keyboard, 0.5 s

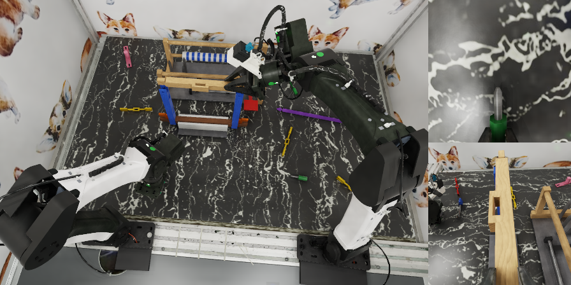R 42 553 409, -88 47 7, 7 -3 100, 18. L -186 786 197, -19 98 1, 25 4 97, 12. Camera 801, 1 92 40, 100 -1 0

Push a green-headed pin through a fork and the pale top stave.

R> f13 w3 k1 l1 x18 L> x12
